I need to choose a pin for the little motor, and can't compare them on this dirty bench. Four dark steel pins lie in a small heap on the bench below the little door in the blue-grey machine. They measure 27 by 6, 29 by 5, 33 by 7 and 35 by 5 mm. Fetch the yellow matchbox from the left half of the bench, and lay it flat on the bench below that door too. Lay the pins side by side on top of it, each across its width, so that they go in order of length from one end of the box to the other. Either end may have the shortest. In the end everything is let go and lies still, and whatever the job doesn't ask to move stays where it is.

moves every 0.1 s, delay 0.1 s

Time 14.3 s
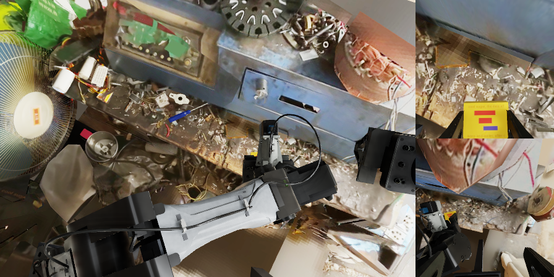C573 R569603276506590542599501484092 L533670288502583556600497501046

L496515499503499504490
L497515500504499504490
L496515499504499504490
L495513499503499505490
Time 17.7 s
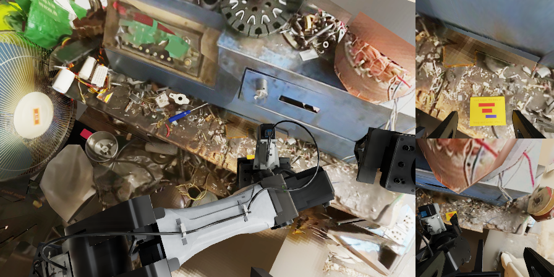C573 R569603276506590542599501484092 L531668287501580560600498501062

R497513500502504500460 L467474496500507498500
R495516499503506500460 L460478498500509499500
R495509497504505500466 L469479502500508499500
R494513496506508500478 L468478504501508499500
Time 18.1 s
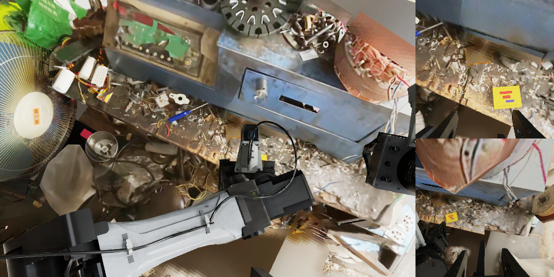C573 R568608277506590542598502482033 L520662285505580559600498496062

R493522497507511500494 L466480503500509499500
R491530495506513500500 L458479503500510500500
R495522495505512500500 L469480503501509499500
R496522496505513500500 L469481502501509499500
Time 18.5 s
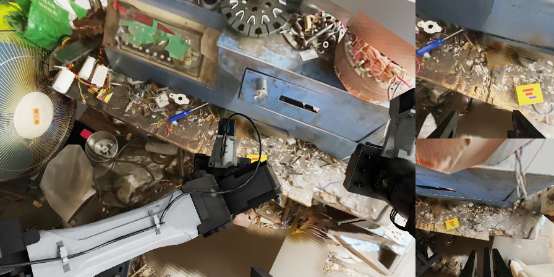C573 R565616276510587548597503475020 L509658286508581558599498489062

R496525499507515499500 L466484501500510500500
R494531499507516499500 L458483502500511500500
R498524498506514499500 L470483502501510499500
R500522499506515499500 L471484500501511499500
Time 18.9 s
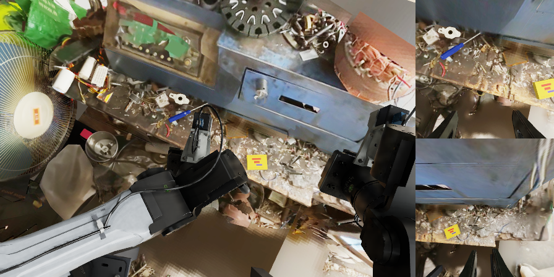C573 R562626277515584551594504465020 L497654287511581557599499483062

R500523503508516499500 L468487499500511500500
R498528503508517499500 L460485500500511500500
R501521501506515499500 L470487499501510500500
R502520502506515498500 L470489497501512501500
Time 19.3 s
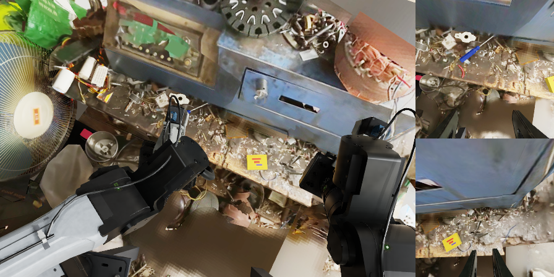C573 R560636279522581554589506455020 L486650289515581557597499477062

R502520508509516497500 L466491496500513502500
R501527509508517497500 L459489496500513502500
R504523504505515498500 L472490496500512500500
R505525508506516497500 L488494495500511500500
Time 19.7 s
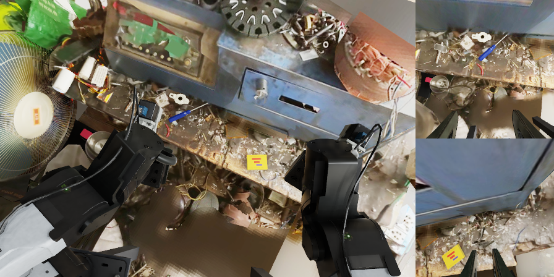C573 R558644282529576558584509446020 L473646290517581556596500471062

R504526515509518497500 L499499494500509500500
R503529513507517497500 L500500495500506500500
R505530510506518496500 L499500496500504499500
R505525511508517496500 L498499496
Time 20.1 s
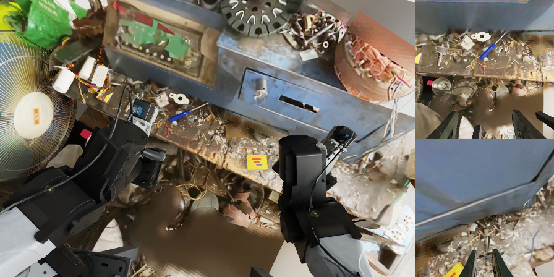C573 R557654288538572558576512436020 L472645289520582554594501465062

R505523510507516495500 L498499497
R506518506506514496500 L498499497
R507514502504511496500 L499499498
R507511499502508496500
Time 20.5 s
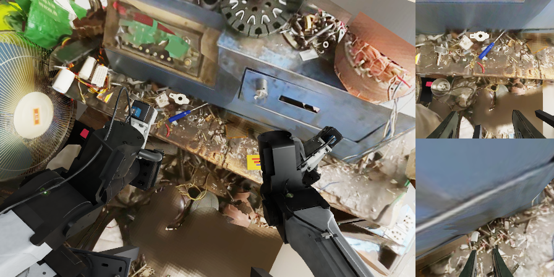C573 R556662292547567557568513428020 L471645289522582554593500463062

R505511497500506497500
R504509498500504497500
R503508499501503497500
R503508498501503497500
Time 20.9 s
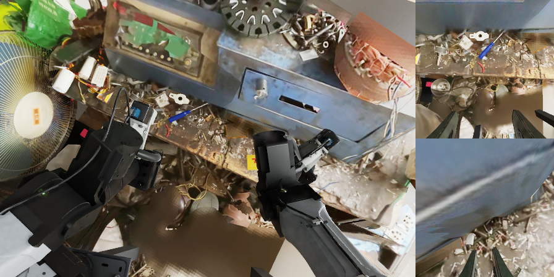C573 R557666292550567554565512425020 L471645289522581554593500462062

R503508497500503497500
R503508497500503497500
R503505498500502498500
R503502498500502498500
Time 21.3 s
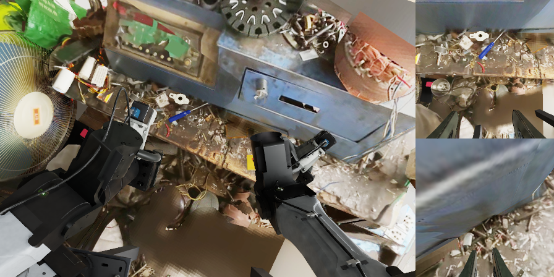C573 R557669292552567553564511424020 L471645288522581554593500462062

R503500499501502498500
R503499499501502498500
R503499499501502498500
R503499499501502498500
R502499499
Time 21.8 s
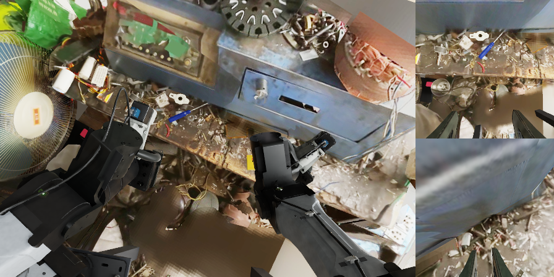C573 R557670291552567553564510424020 L471645288522582554593500462062

hold
hold
hold
hold
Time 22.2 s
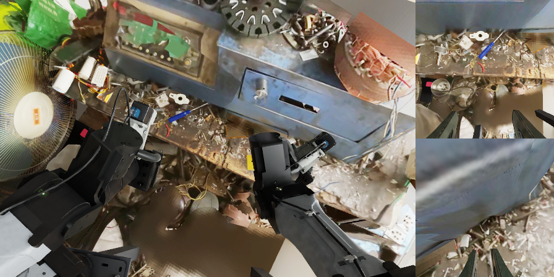C573 R558669291554566553563510423020 L471645288522582554593500462062

hold
R500505499499500500500
R500509498497499499500
R500511497496499499500
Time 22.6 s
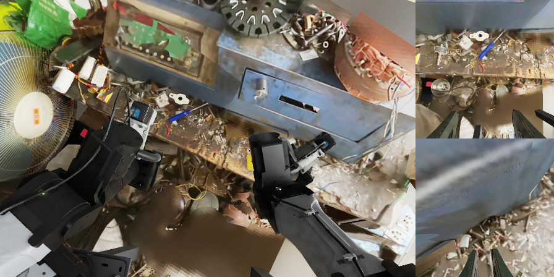C573 R558670291554566552563510423020 L471645288522582554593500462062

R500509497497499499500
R500508498497499499500
R500508497496499499500
R500508497496500499500
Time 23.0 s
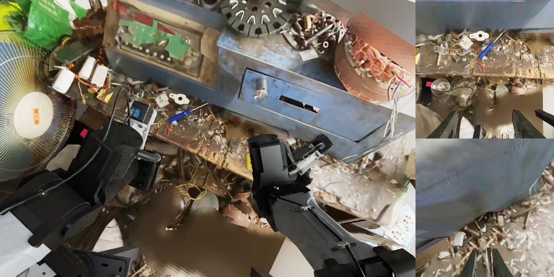C573 R558673290555567550563506423020 L471645288522582554593500462062

R500506498497500499500
R500503499
hold
hold
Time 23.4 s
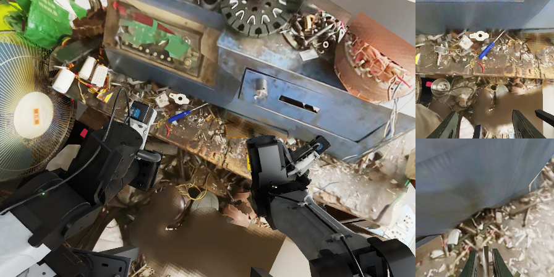C573 R558675289555568548563504423020 L471645288522582554593500462062

hold
R500500501499500500488
R499500501500499501488
R498500503
R498500503
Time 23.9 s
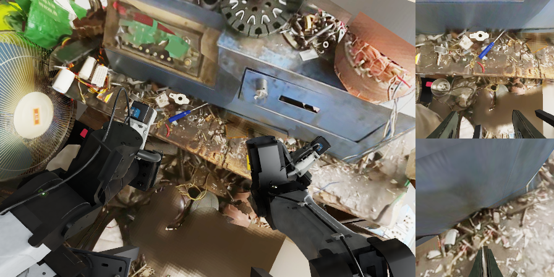C573 R558675289556568547563502422006 L471645288522582554593500462062

R498500503
R498500502
R498493504503499502500
R497486506505499502500
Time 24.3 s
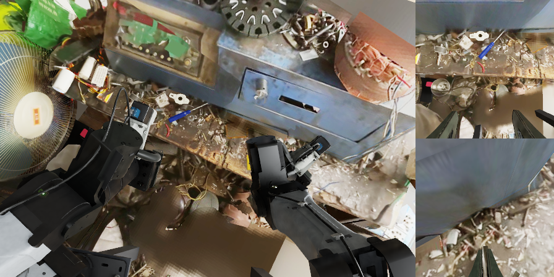C573 R558675289555568548563503422006 L471645288522582554593500462062

R497478508508499503500
R497471510510500503500
R491469507508492501500
R485469503504484498500
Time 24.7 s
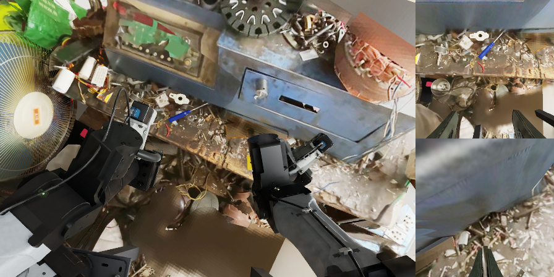C573 R557671291552566553564511424006 L471645288522582554593500462062

R481478499501478496500
R478489496498474495500
R477498493496472494500
R476500493496471494500
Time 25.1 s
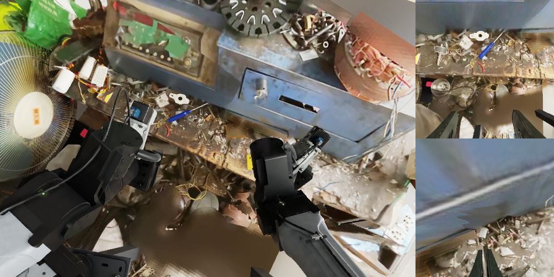C573 R552664293541564565578513438006 L471645288522582554593500462062

R474499494497471494500
R473500495498470493500
R473500494498470494500
R474500493498470494500
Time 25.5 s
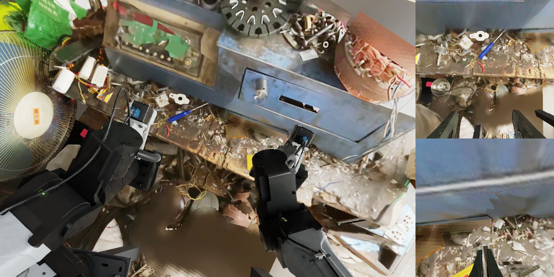C573 R545664292525563573592508462006 L471645288522582554593500462062

R473499494499470494500
R473499495500471494500
R481500495500478496500
R488505494499486497500
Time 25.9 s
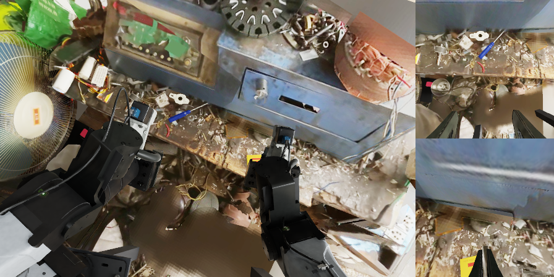C573 R537664292506564577599504489006 L471645288522582554593500462062

R493508494499491498500
R497511494498495498500
R499514494497496498500
R500515494497497498500
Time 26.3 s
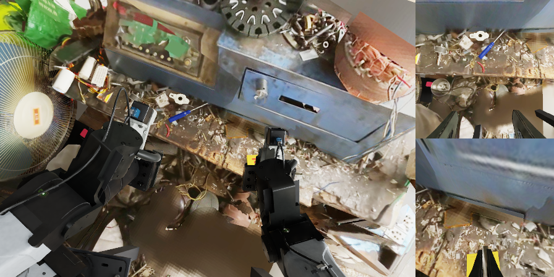C573 R535665291501564577600502498006 L471645288522582554593500462062

R500514494497497498500
R501514493497498498500
R501511494497499499500
R501508495
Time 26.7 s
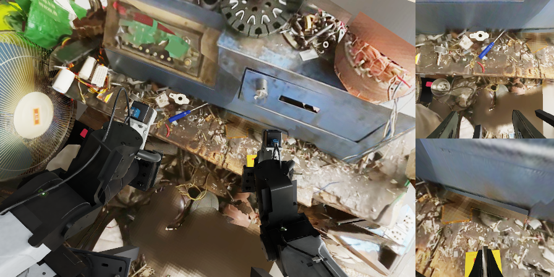C573 R535668291500565576600501499006 L471645288522582554593500462062

R501505495
R501504496
R501504496
R501504496
R501503496
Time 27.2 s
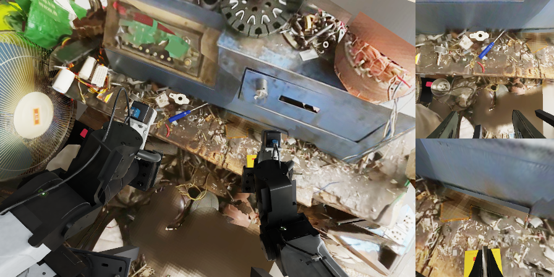C573 R535669290500566575600501499006 L471645288522582554593500462062

R501502498
hold
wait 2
R501503500
R501506500499500499500
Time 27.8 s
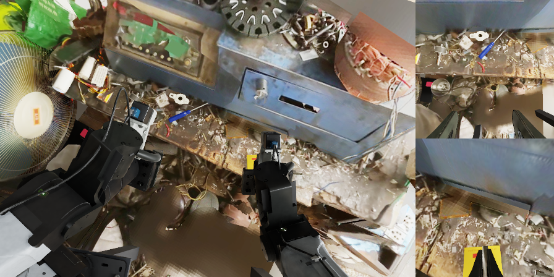C573 R535670290499566575600501500006 L471645288522582554593500462062

R501507499
R502508499498500499500
R502507499498500499500
R501505499
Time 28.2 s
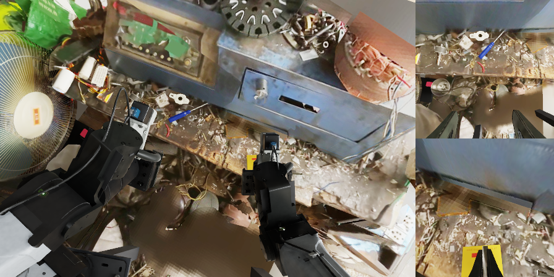C573 R535672289500568574600500500006 L471645288522582554593500462062

R501503499
hold
hold
hold
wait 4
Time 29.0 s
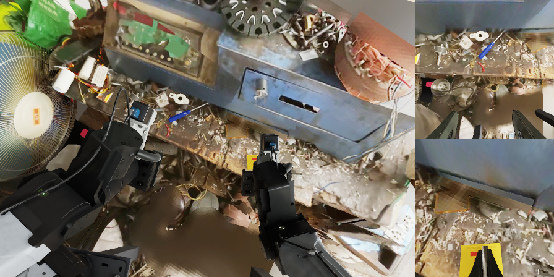C573 R535673289500569573600499501006 L471645288522582554593500462062

hold
R500500501500500500505
R500499501500500500505
hold
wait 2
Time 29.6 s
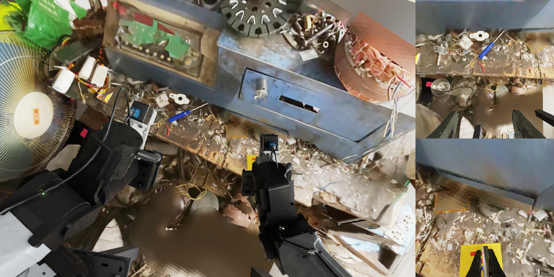C573 R535673289500569573600499501010 L471645288522582554593500462062

hold
R500492503503500501500
R499485505505500502500
R498477507508500503500
R497471508510500503500
R502476505506508503500
R508483501501516504500
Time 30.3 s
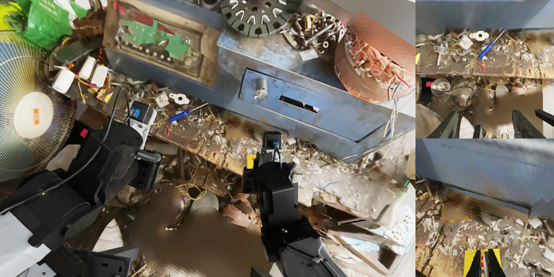C573 R535668290499564576600501500010 L471645288522582554593500462062

R512484502500524505500
R512477509503528506500
R513476511505530507500
R514479510506531507500
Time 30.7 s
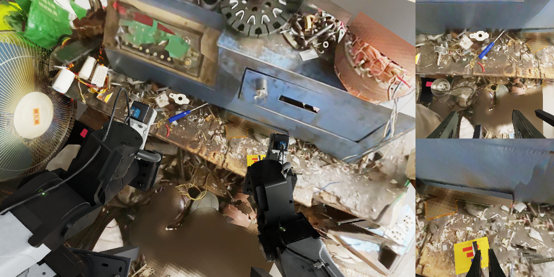C573 R539669287512571569598501481010 L471645288522582554593500462062

R515482508506532507500
R515486506505532507500
R515487506506532507500
R513487506507531507500
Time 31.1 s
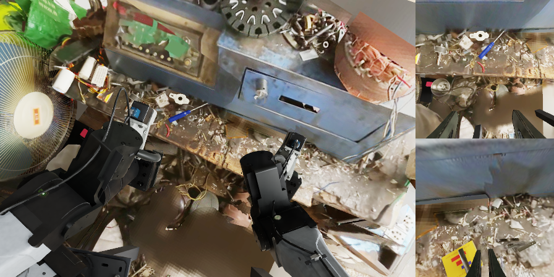C573 R543667286529574561589504454010 L471645288522582554593500462062

R513487506507531507500
R512488506507531507500
R512488507508531507500
R513489507509531507500
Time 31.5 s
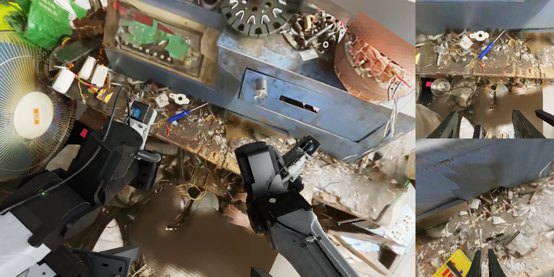C573 R547667284541577549572506431010 L471645288522582554593500462062

R513489507510531507500
R515490506510531507500
R516490506510531506500
R516490506510531506500
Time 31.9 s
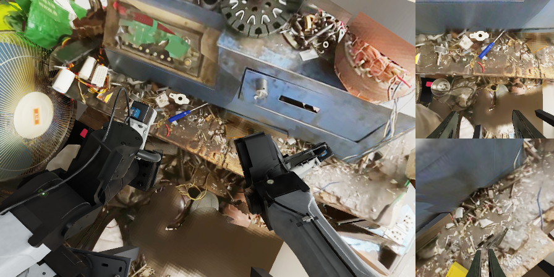C573 R550667283548579537549511413010 L471645288522582554593500462062

R515491506511531505500
R515492506511531505500
R515493505511531504500
R515494504511530504500
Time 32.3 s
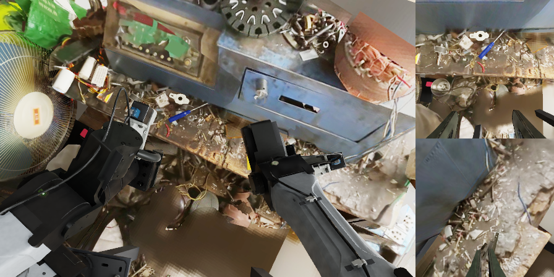C573 R555667282553581525521516404010 L471645288522582554593500462062

R510499505509522502500
R506502505506514500500
R502504505503508499500
R502503505503506499500
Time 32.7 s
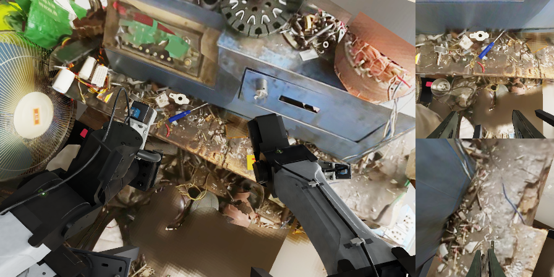C573 R558669281555582517501520402010 L471645288522582554593500462062

R502502506503504499500
R502503505502504499500
R502504504501503498500
R502503505501503498500
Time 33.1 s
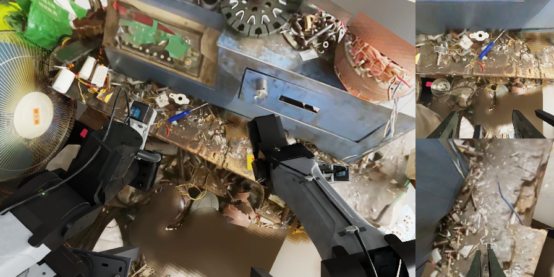C573 R558671280556582514498518402010 L471645288522582554593500462062

R501500506503502499500
R501497507504502499500
R501496507503502499500
R501496506503502499500
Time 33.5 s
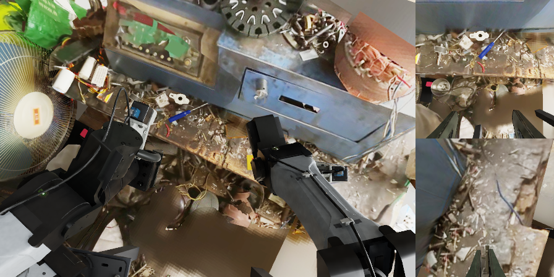C573 R558673280556582513497517401010 L471645288522582554593500462062

R501496506503502499500
R501496506503501499500
R501497505
R502498503
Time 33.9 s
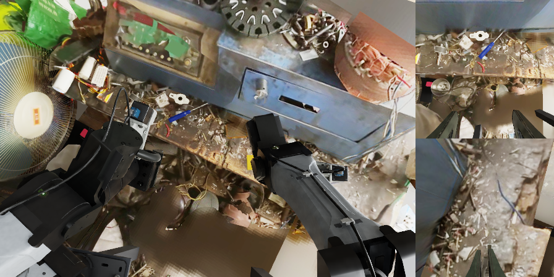C573 R558672281556582513496518402010 L471645288522582554593500462062

R502498503
R501498502
hold
hold
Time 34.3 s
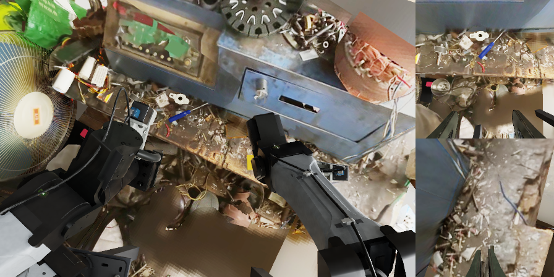C573 R558672282556581514496520402010 L471645288522582554593500462062

hold
hold
R500502499496497499505
R500504498493493498505
R500505497490490497500
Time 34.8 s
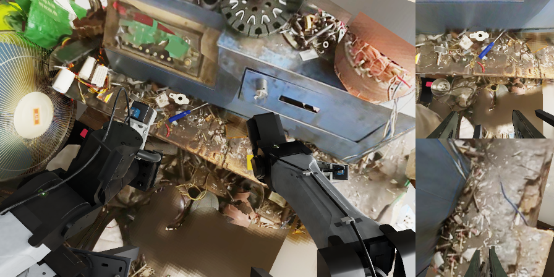C573 R558672282557581514497519402014 L471645288522582554593500462062

R500505497488487497500
R500503497491490498500
R500501498494493499500
R500503497495495499500
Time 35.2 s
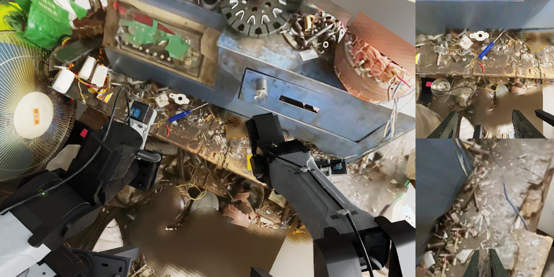C573 R559673281557581512505511401015 L471645288522582554593500462062

R500506496495496499500
R500508495494497499500
R500508495494498499500
R500505496496498499500
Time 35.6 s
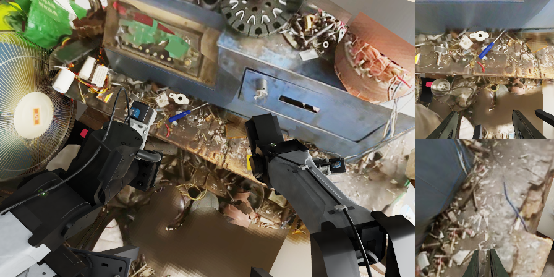C573 R559675281558581510507508401015 L471645288522582554593500462062

R500502497497498500500
R499502496497498500500
R499502496497498500500
R499503496497498500500
R499503496497498500500
R499502496497498500500
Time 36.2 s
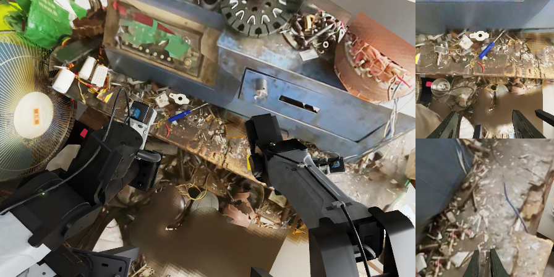C573 R559675281558581510507507400015 L471645288522582554593500462062

R499502497
R499502497
R500502498
R500502498
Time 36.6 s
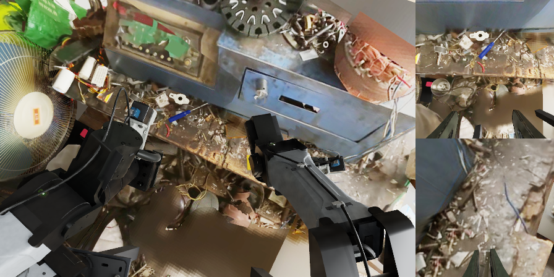C573 R559675281558581510509506401015 L471645288522582554593500462062

R500502498
R499502498
R499502498
R500502498
R500502498
R500502498
R500502498
R500502496
R500503494497500500500
R500503494
R500503495
R500503495
R501503495
R500503496
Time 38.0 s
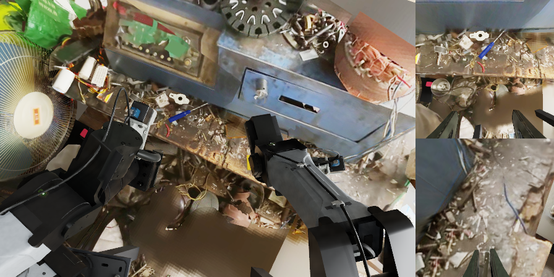C573 R559675280559580509509505401015 L471645288522582554593500462062

R499503496
R499503496
R499502497
R499503496
R499503497
R499502498
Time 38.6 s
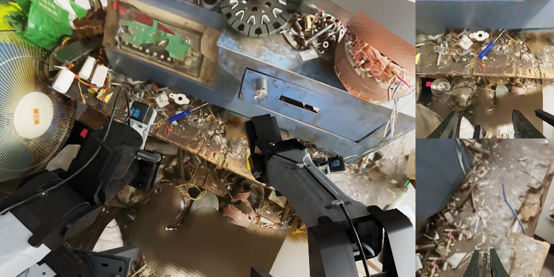C573 R559675280559580509509504401015 L471645288522582554593500462062

R499502498
R499502498
R499502498
R499502498
R499502498
R499502498
R499502498
R499502498
R499502498
R499502498500501501491
R500502498500501501491
hold
R499502501
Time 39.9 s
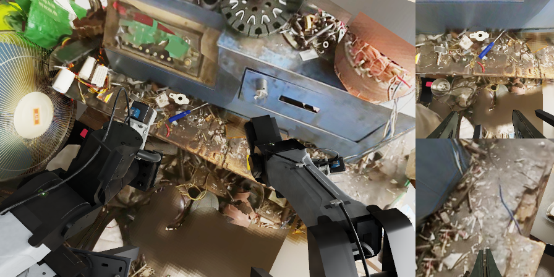C573 R559675279560580507509502400005 L471645288522582554593500462062

R499501500
hold
R498494503504500502500
R497487506507500502500
R497480509510500503500
R496472513513500504500
R493466516512493502500
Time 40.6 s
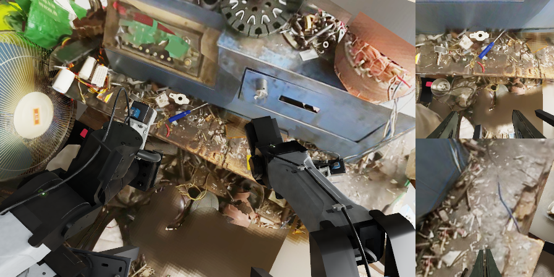C573 R559675278557582508509503400005 L471645288522582554593500462062

R490461518510485500500
R489465516506479497500
R486470516504474496500
R487476514503473495500
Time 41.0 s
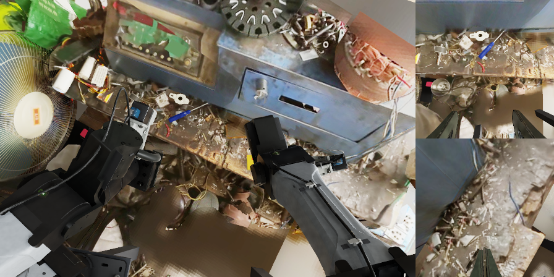C573 R555669281552583519521510403005 L471645288522582554593500462062

R487479513503472495500
R487480513503472494500
R486481513503472494500
R486481513503472494500
